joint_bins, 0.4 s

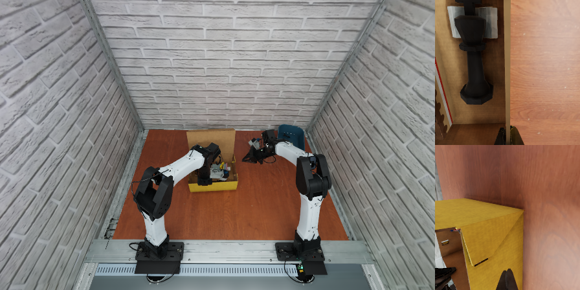R joints 12 121 89 -37 -44 23, 433 -93 88, 10 74 -67, 0 -67 -74, 0. L joints -32 105 81 -65 1 54, 285 115 94, 0 -2 -100, -100 -6 0, 2. Camera -124 64 901, 63 -1 -78, 0 -100 1

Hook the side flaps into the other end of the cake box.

128 127 125 131 129 130 0 128 130 133 124 128 128 58
